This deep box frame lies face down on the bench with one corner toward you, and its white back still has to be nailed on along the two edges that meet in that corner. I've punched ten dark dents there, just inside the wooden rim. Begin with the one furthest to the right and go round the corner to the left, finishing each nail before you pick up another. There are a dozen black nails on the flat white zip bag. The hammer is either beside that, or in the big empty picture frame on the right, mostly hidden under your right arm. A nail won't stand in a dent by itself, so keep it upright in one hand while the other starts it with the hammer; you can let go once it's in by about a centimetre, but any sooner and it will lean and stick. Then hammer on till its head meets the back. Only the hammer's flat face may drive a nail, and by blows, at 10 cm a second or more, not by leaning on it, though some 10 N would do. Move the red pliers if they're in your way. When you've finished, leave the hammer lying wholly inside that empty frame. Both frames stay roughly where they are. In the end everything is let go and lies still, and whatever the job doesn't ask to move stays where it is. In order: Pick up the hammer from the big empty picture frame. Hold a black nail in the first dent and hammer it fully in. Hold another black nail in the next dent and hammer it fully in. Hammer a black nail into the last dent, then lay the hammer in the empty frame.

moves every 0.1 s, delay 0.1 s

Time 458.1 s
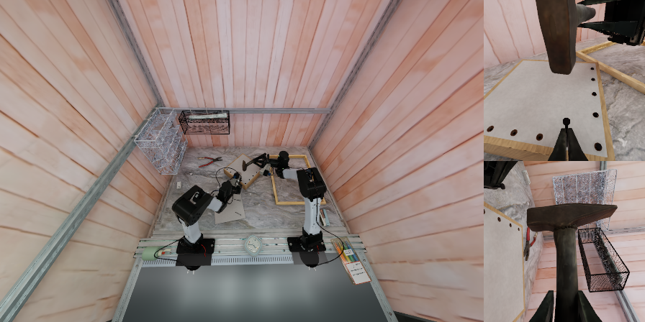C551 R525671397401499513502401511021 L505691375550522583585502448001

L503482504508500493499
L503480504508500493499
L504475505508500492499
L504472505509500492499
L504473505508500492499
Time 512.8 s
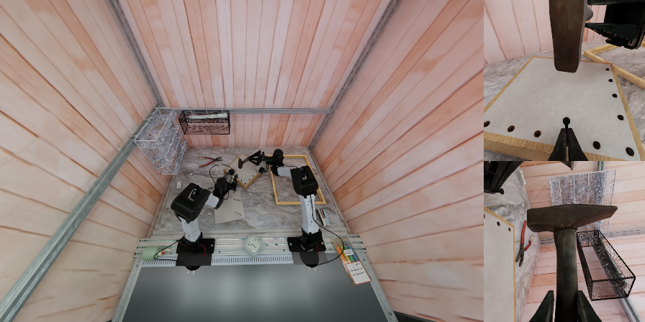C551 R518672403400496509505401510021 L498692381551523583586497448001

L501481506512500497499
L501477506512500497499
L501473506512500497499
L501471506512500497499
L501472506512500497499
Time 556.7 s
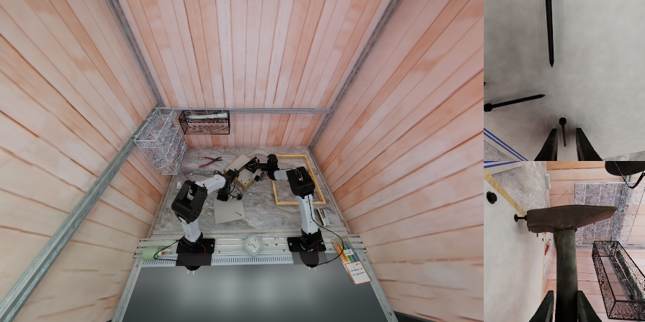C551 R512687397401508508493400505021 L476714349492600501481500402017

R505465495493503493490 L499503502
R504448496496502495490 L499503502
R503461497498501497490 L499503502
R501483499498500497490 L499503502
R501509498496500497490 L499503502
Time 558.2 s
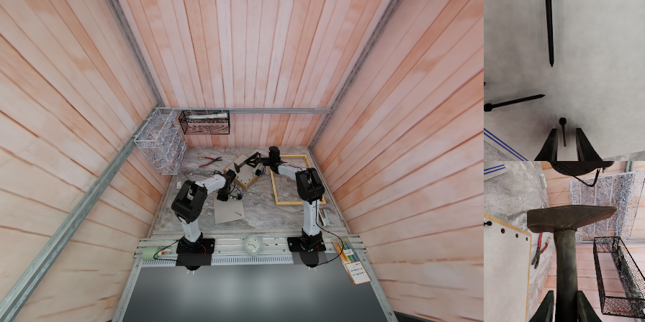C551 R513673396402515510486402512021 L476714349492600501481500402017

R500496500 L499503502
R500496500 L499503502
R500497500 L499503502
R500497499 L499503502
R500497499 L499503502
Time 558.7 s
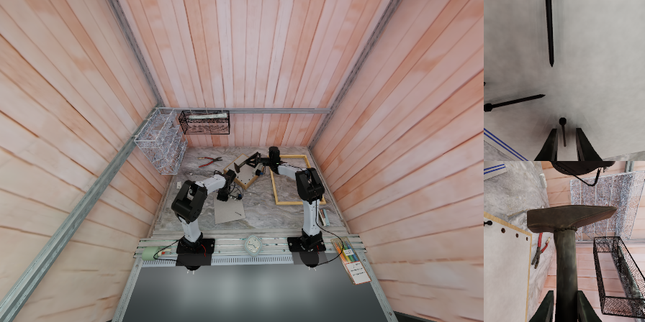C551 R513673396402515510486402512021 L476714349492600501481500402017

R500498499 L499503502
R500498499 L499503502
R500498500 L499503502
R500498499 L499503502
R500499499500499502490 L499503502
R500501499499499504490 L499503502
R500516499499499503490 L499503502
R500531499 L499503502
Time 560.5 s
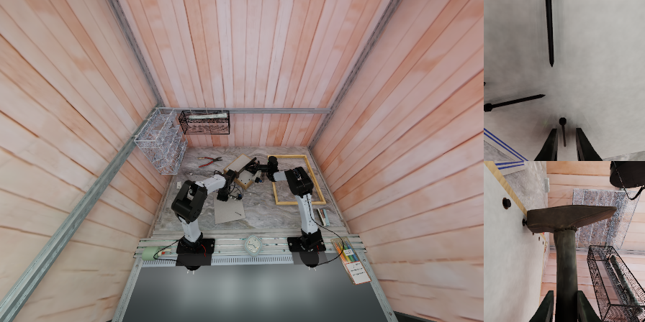C551 R512688395400502505498400495021 L476714349492600501481500402017

R505504501482506490490 L499503502
R505483501483506490490 L499503502
R504461501488505492490 L499503502
R503440501494504495490 L499503502
R502461503498503497490 L499503502
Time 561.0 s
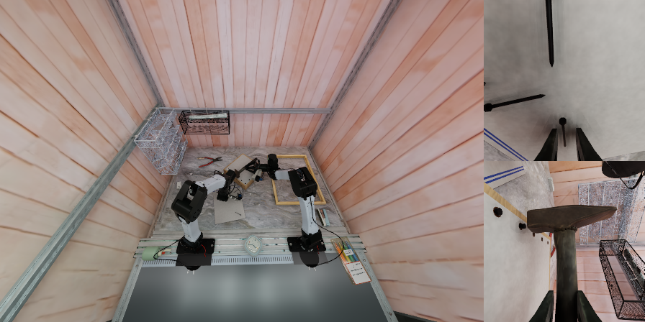C551 R513683394401511508490401512021 L476714349492600501481500402017

R501491504 L499503502
R500523505 L499503502
R500544504498502498490 L499503502
R500556504498502498490 L499503502
R501560503498502498490 L499503502
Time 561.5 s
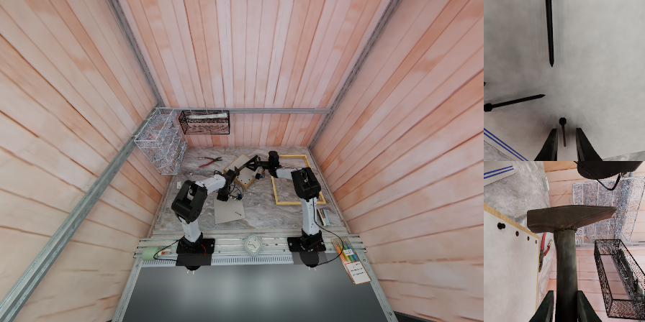C551 R513685394401511508490401511021 L476714349492600501481500402017

R501555504 L499503502
R501551504 L499503502
R501565504498503498490 L499503502
R502543503493503495490 L499503502
R503522502487504493490 L499503502
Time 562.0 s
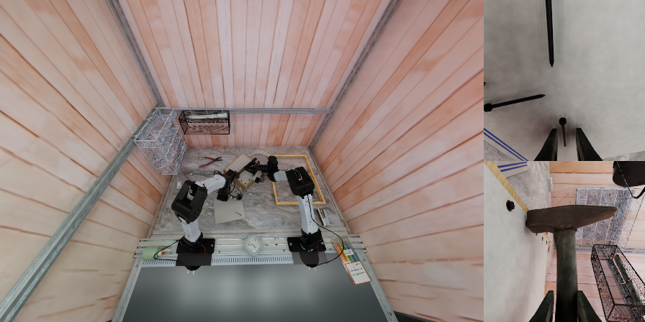C551 R512689395400504506496400497021 L476714349492600501481500402017

R504503501482505491490 L499503502
R504482501483505491490 L499503502
R504460501487504493490 L499503502
R504438501493503495490 L499503502
R502459502498503497490 L499503502
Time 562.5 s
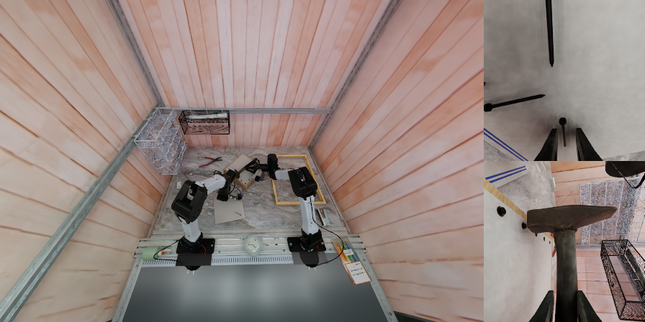C551 R513684394401512507489401513021 L476714349492600501481500402017

R501489504 L499503502
R501522504 L499503502
R501544504498502498490 L499503502
R501556504 L499503502
R501560503 L499503502
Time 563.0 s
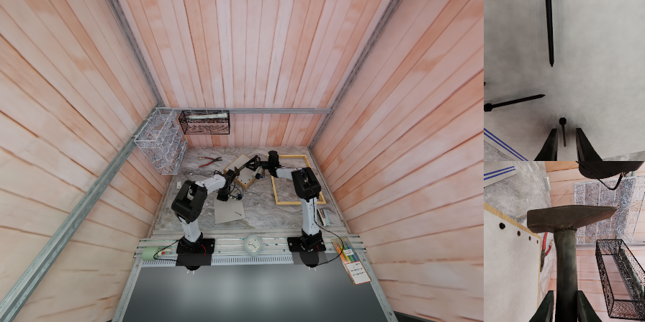C551 R513685394401513508488401512021 L476714349492600501481500402017

R501555503 L499503502
R501551504 L499503502
R502566504498503497490 L499503502
R503544503493504495490 L499503502
R504523503488505493490 L499503502
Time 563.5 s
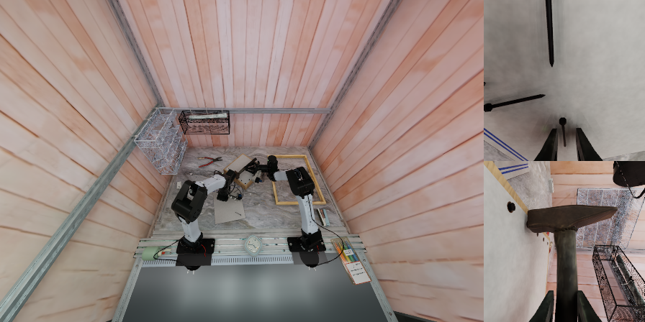C551 R512689395400505505495400497021 L476714349492600501481500402017

R505503502484506491490 L499503502
R505482501484506491490 L499503502
R505461501488505492490 L499503502
R504439501493504495490 L499503502
R503461502498502497490 L499503502
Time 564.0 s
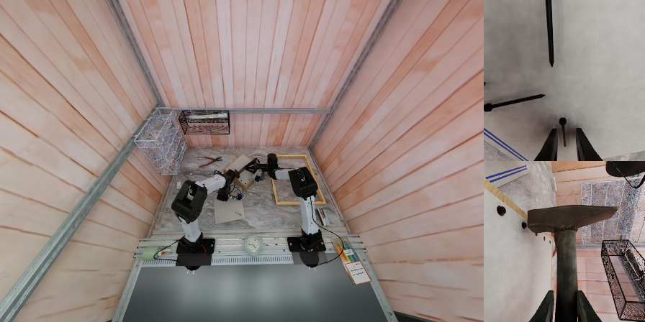C551 R513684394401513508488402513021 L476714349492600501481500402017

R501490504 L499503502
R501523504 L499503502
R501543503498502498490 L499503502
R501556503497502498490 L499503502
R501560503498502498490 L499503502
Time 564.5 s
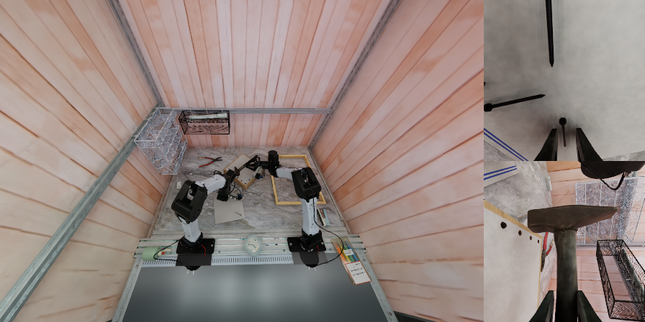C551 R513683394401513508488401511021 L476714349492600501481500402017

R501555504 L499503502
R501553504 L499503502
R502567504497503497490 L499503502
R503545504493504495490 L499503502
R504523504488506492490 L499503502
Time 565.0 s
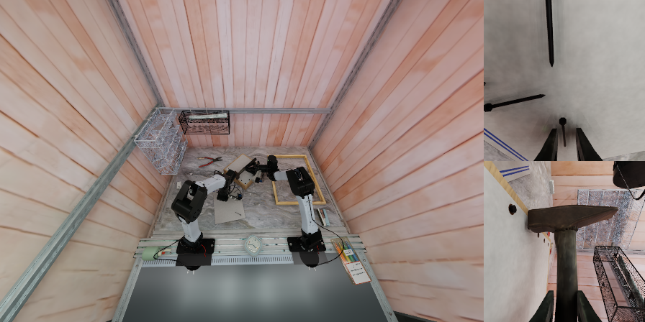C551 R512689394400505504495400498021 L476714349492600501481500402017

R505503503484507491490 L499503502
R505483502485507491490 L499503502
R505461502489506492490 L499503502
R504440501494504495490 L499503502
R503461502498502497490 L499503502
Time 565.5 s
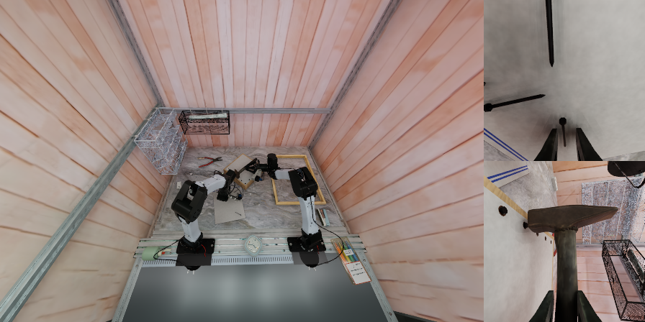C551 R513684394401514508487402513021 L476714349492600501481500402017

R502489504 L499503502
R501522504 L499503502
R502543503498502498490 L499503502
R502556503497502498490 L499503502
R502560503498502498490 L499503502
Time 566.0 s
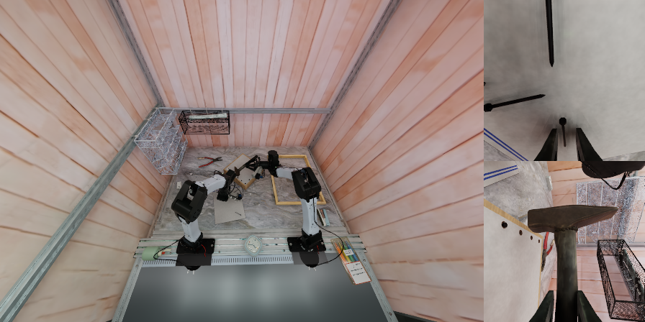C551 R513686394401514508487402511021 L476714349492600501481500402017

R501555504 L499503502
R501554504 L499503502
R502568504497503497490 L499503502
R504546504493505494490 L499503502
R505524504488506491490 L499503502
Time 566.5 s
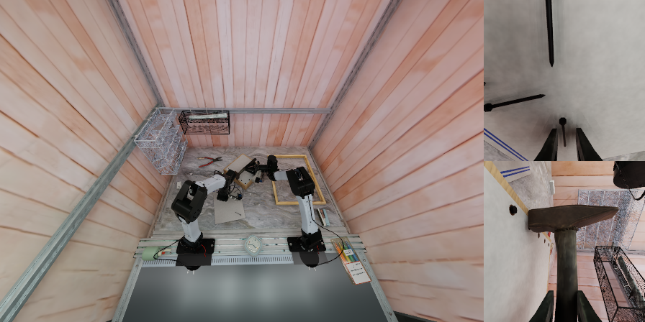C551 R512689394400506504494400498021 L476714349492600501481500402017

R506505503485507489490 L499503502
R506484503485507489490 L499503502
R505463503489506491490 L499503502
R504443502494504493490 L499503502
R503446503498503496490 L499503502
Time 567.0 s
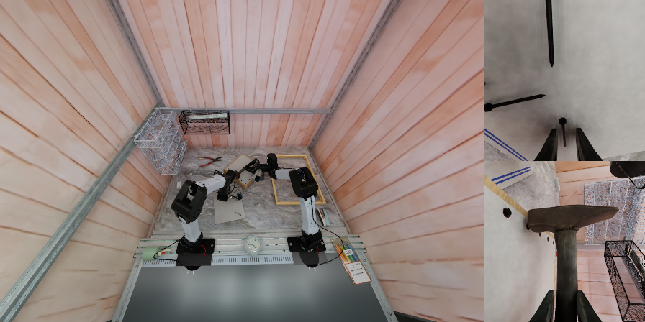C551 R513686394402516507485402513021 L476714349492600501481500402017

R502458504 L499503502
R502478502 L499503502
R501492501 L499503502
R501493502 L499503502
R501491502 L499503502
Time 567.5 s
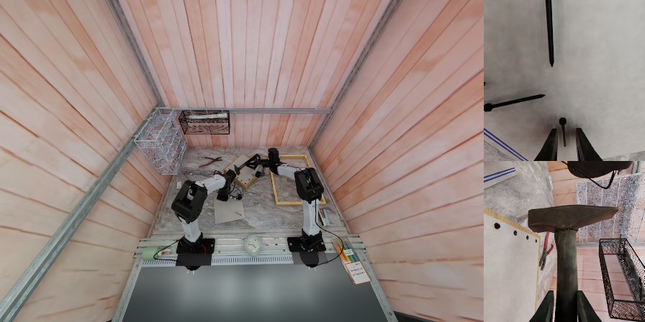C551 R513677395402518509483402514021 L476714349492600501481500402017

R501489502 L499503502
R500488502 L499503502
R500488501503500501490 L499503502
R501489501503500501490 L499503502
R501492500 L499503502
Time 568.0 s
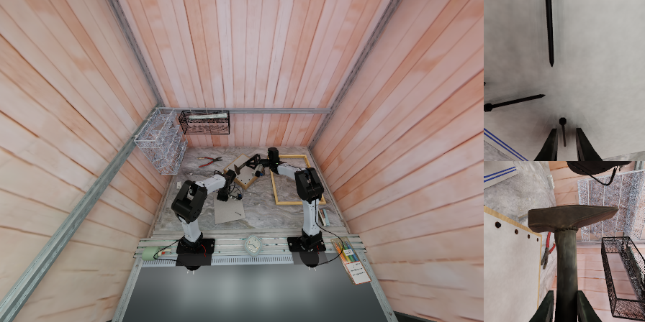C551 R513676395402519509483403514021 L476714349492600501481500402017

R501495500 L499503502
L499503502
L499503502
L499503502
L499503502
L499503502501500500483
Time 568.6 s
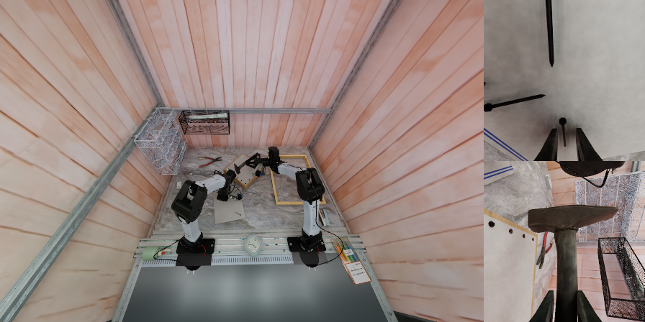C551 R513675395402518510483402513021 L476714349492600501481500402017

L499503502500500500483
L500503501500499500493
L500503501
L500503500
L500503500
R499498509500499505490 L499492500
R498495519500498509490 L499480499
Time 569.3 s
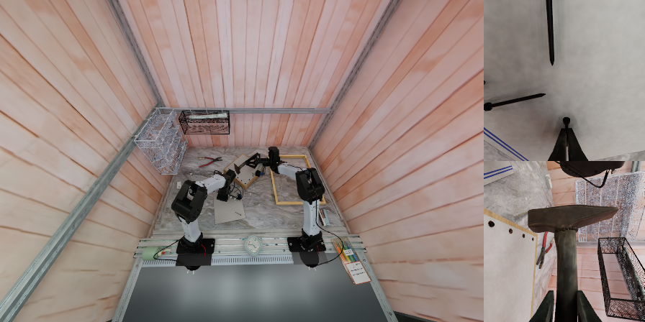C551 R513674395402518510484402512021 L476714349492600501481500402001

R496494527500497512490 L500473500503496494499
R495501531499496513490 L502467499506492487499
R497508532497496513490 L504464499509489481499
R496509530496496513490 L507462498511487476499
R497508520496497509490 L512465502511486474499
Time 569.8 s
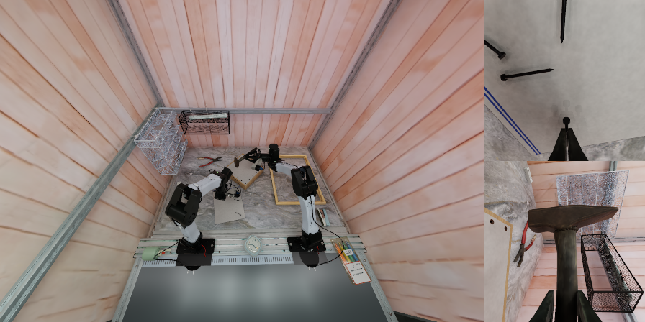C551 R512669405400503507498400507021 L473709350499600506489505401001

R498506511497499506490 L515468505511486473499
R499505504497500503490 L518469508511486473499
R499507506497501501490 L519468511512486472499
R499511507496502500490 L520467514513486471499
R499514509495503500490 L520466516514486471499
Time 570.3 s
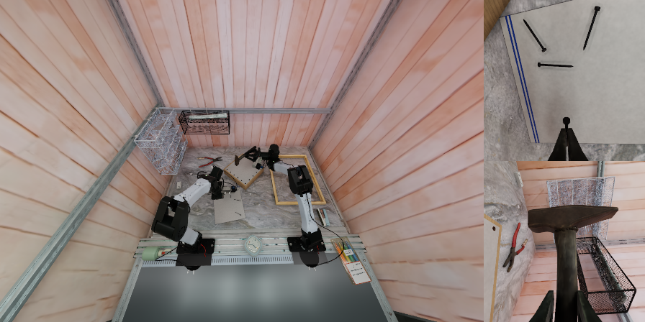C551 R511667407400496502504400506021 L474701351524595519513517402001

R499515509495504500490 L521465518515487471499
R499515508495504500490 L522464519515487471499
R500510507497504500490 L521462521516487470499
R501503505499503500490 L521461523516487470499
R501498502 L521460524517487470499
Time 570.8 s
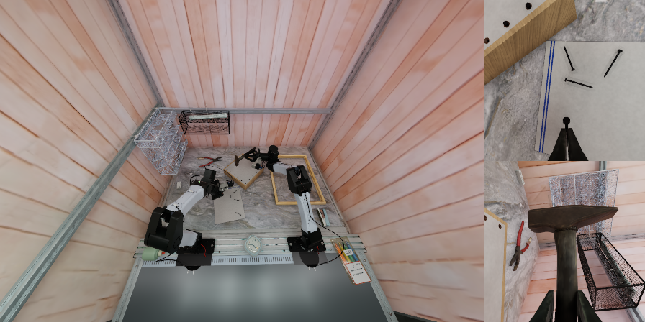C551 R511672409400496504504401510021 L476697355541585535534521408001

L521458525518487470499
L520456525519487470499
L519453527520487470499
R500499498 L519451528521487470499
L518449529521487470499
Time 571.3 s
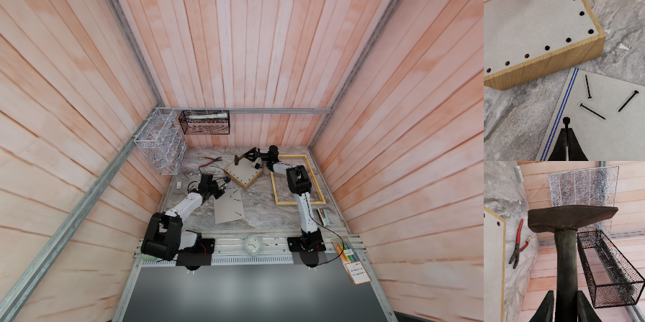C551 R511672409400496506505401510021 L479694360552567553557519420001

L518448528522487470499
L518447528522487470499
L518449528522487470499
L516451528522487471499
L514450528523486471499
